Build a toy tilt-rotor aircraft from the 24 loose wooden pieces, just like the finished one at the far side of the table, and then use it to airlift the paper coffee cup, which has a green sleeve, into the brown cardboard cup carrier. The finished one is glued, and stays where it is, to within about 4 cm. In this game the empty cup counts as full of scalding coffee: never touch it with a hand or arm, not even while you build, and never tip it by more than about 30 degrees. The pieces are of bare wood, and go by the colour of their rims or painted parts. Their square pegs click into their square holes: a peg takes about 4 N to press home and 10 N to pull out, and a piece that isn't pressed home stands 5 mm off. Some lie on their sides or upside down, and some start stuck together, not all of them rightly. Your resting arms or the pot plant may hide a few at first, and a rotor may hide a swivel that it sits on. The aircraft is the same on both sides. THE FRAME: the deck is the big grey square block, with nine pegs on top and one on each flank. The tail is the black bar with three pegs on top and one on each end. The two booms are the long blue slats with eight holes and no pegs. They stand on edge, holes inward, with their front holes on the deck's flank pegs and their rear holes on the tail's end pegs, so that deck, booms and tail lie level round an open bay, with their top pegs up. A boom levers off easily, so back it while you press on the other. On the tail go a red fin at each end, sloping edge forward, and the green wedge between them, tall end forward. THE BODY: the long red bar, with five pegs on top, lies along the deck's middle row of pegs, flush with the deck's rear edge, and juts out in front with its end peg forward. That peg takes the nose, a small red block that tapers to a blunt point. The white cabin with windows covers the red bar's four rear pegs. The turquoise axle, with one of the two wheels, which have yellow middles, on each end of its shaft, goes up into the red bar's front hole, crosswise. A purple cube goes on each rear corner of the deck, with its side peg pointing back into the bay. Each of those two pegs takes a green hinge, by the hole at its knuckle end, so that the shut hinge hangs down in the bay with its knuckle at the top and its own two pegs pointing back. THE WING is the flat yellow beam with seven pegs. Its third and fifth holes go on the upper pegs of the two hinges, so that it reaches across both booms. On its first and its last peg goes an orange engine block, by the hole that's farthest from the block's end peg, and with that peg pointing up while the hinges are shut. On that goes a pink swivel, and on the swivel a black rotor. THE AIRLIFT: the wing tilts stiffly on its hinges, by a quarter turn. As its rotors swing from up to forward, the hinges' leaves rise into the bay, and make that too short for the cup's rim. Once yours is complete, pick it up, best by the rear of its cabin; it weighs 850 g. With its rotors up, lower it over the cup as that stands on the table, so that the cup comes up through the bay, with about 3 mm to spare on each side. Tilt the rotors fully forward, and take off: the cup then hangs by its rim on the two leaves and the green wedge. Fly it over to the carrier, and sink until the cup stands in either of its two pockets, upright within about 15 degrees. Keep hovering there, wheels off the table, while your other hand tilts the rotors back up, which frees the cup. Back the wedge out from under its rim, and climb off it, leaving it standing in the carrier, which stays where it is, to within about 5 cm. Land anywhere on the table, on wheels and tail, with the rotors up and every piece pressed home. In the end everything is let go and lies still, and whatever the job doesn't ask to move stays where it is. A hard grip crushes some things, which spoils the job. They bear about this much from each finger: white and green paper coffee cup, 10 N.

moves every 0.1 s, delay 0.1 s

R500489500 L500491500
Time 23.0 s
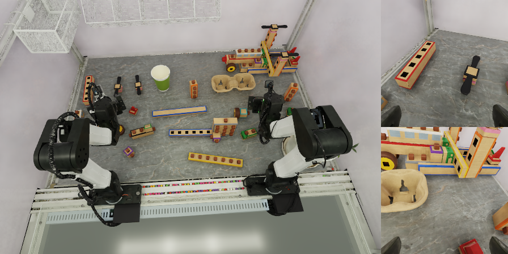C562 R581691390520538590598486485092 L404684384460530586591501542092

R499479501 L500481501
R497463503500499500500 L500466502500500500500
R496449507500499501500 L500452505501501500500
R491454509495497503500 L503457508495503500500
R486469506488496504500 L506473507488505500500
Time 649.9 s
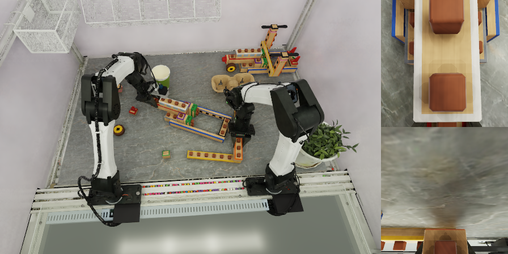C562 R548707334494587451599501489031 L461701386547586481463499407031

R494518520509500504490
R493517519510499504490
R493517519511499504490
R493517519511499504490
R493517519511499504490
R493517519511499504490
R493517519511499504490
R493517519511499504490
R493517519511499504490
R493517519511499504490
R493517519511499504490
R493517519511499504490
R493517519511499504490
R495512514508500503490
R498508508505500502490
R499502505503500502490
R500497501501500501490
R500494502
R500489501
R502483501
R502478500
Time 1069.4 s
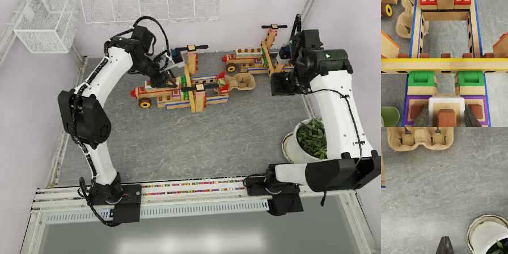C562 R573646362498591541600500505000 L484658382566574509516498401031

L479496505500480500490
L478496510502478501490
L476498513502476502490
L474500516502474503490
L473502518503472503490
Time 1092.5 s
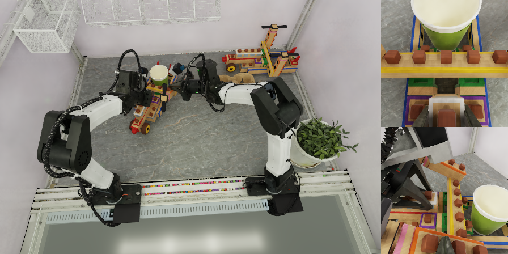C562 R475673387410532529528494596000 L451686390521574564595499470032

R498500478518502494500
R499501480518502494500
R500501483518502495500
R501500487516503495500
R503498491515503496500
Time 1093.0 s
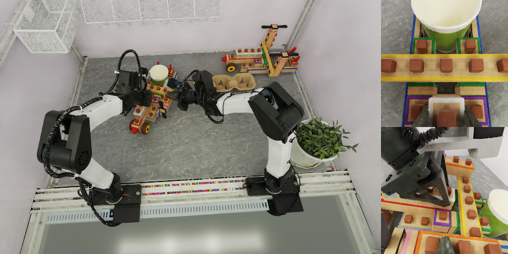C562 R473676381412532534527476593000 L451686390521574564595499470032

R503498491510502497500
R502500489508501497500
R502502487507501497500
R501504485508500496500
R501506483508500496500
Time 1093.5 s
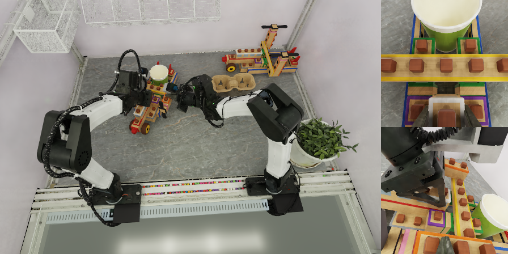C562 R473676381413529540530465589000 L451686389520574564595499470032

R500507482506499496500
R500507483503498496500
R500506484501498497500
R501506484500497497500 L501499501
R500506484499497497500 L501499501
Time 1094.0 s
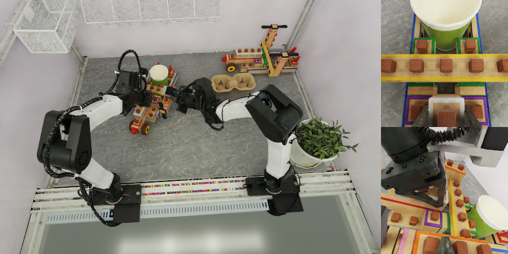C562 R473677380414527542530460587000 L451687389521574563595499470032

R500506484499497497500 L501499501
R500506484499497497500 L501499501
R500506486498497498500 L500499502
R500506488498497498500 L499498503
R499505491498497498500 L498497504
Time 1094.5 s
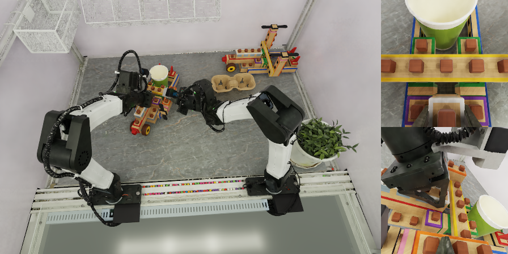C562 R474677378414528543529459586000 L452687388523575562595497468032

R498505492498498499500 L498497505503498500490
R498505494498498499500 L498496505503498500490
R498504495498498499500 L498496505503499500490
R498503496 L499495506503499500490
R498503496 L499495506504499500490
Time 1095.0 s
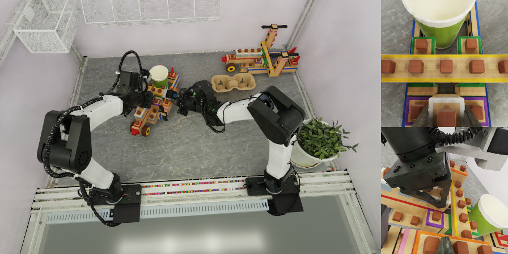C562 R474677378414529542529459587000 L452688388523576561595497468032

R498503496 L499495506504498500490
R499497493496499500500 L499495506504499500490
R499491490494500500500 L499494507504499500490
R499483492494500500500 L499494507504499500490
R499478494495500501500 L499493507504498499490
R498482497497499501500 L499493508504498499490
R498487503 L500493507504499499490
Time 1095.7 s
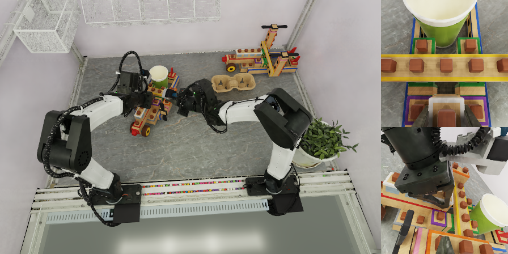C562 R472676370413535536523464590000 L451687389520574564596498472032

R504486516500505503500 L502496503502502500490
R506481523503507504500 L502499500500503500490
R506480523503507505500 L502499500500503500490
R506480523503507505500 L502499500500503500490
R504481521504506505500 L502499500
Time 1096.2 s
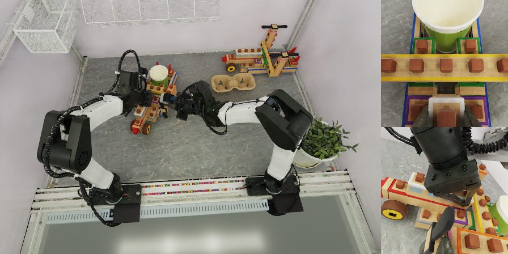C562 R472675370413535535523465591000 L451687389520574564596498472032

R504483518504505504500 L502499500
R503487514503504503500 L502499500
R502492508503503502500
R500494505502502502500
R500496503
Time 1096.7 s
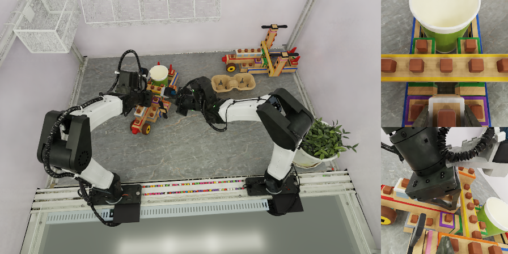C562 R473672374414532539527464590000 L452687389522574564595498470032

R500497502
hold
hold
hold
L500502499
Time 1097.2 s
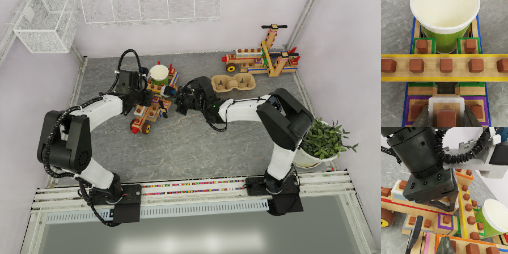C562 R473672374414531539527464589000 L452686390522573564595498470032

L500502499
L500502499
R510497497 L500502499
R519494494500501499500 L500502499
R530492502498504498500 L500502499
R537498508495507495500 L500502499
R539508513492508493500 L500502499
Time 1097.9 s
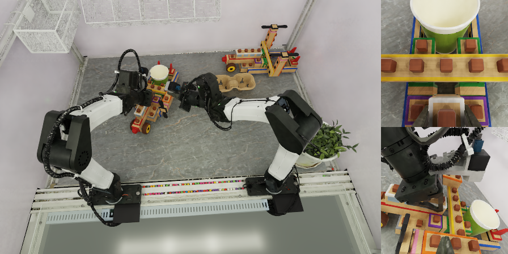C562 R481663379416527546535462586000 L452686390522573564595498470032

R539517514490509491500 L500502499
R539518515489509491500 L500502499
R539514516489510491500 L500502499
R530511512490508493500 L500502499
R528506510491507494500 L499502499
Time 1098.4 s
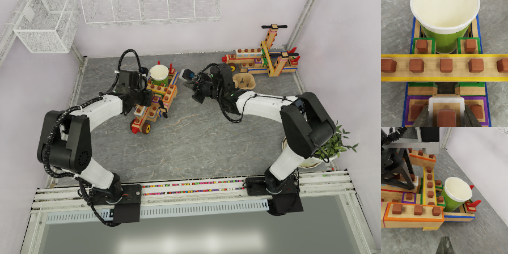C562 R495664388425536555544466583000 L452686390522573564595498470032

R528506507491507494500 L500502499
R533506509491508494500 L500502499
R535505510491509494500 L500502499
R536504508491509494500
R536505506490509494500
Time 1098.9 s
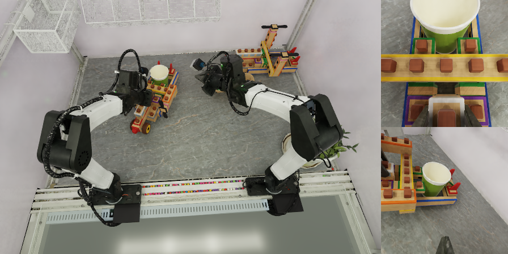C562 R508661395434543562553469579000 L452686390522573564595498470032

R537505504490509495500
R537505503490509495500
R540506501489509495500
R542505500488510495500
R544504498487510495500
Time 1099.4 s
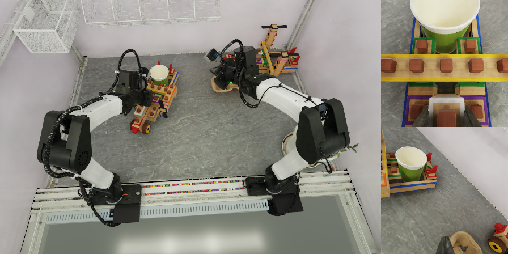C562 R523659400444549567562472573000 L452686390522573564595498470032

R534505496489508495500
R534506492488508496500
R536508489488508496500
R543506489487510496500
R534505490489508496500
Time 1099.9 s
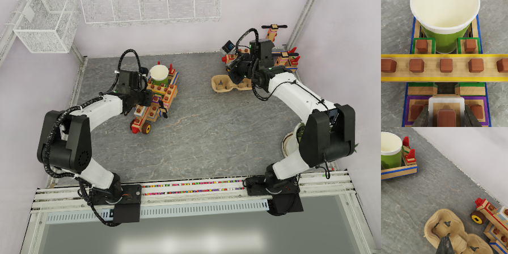C562 R541656401457557570572475565000 L452686390522573564595498470032

R533504487488508496500
R534505483487508496500
R541505480486510496500
R532506481488508497500
R530505477488507497500
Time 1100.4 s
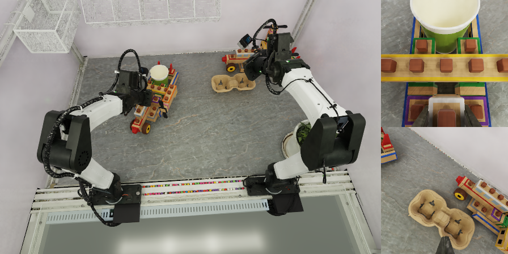C562 R555652399468564570580478556000 L452686390522573564595498470032

R529506475487507497500
R532504474487508497500
R528504476488507498500
R521506476489506498500
R516509477489504498500
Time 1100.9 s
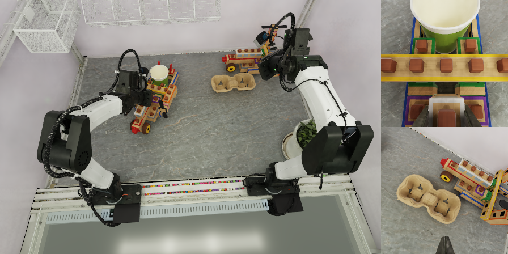C562 R567649395477568569585479548000 L452686390522573564595498470032

R513510478489503499500
R511508481490503499500
R508508483492502499500
R506508484492501499500
R506508485492501499500
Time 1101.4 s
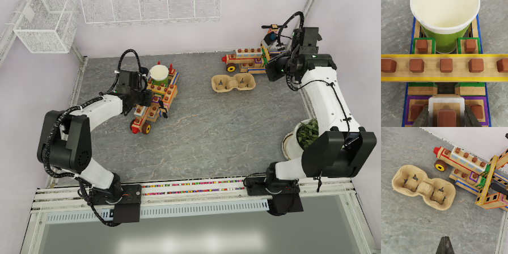C562 R572648391482572567588481544000 L452686390522574564595498470032

R506508486492501499500
R506508486493501499500
R504509487493500500500
R501509489494499500500
R499510491494499500500
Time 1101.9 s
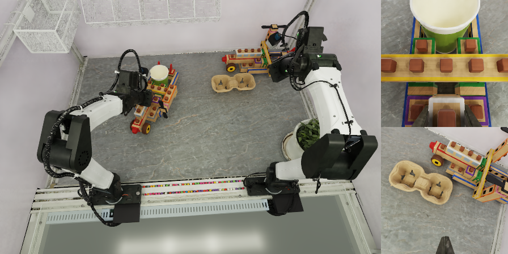C562 R575648389484573566589481542000 L452686390522574564595498470032

R497509492494498500500
R497509492494498500500
R497509493495498500500
R498509494495498500500
R498508496496498500500
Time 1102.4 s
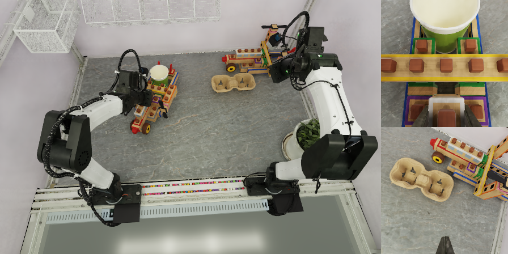C562 R575649387484575564589482543000 L452686390522574564595498470032

R498506497
R498504499
R499503501
R499502502
R499502502
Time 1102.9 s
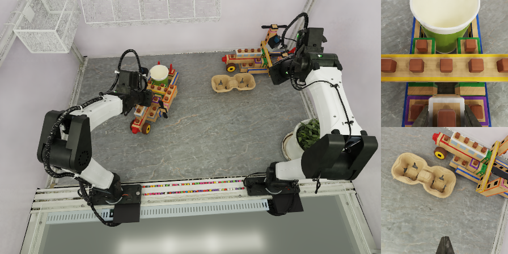C562 R575649387484577562588483544000 L452686390522574564595498470032

R499502502
R499501501
hold
hold
hold
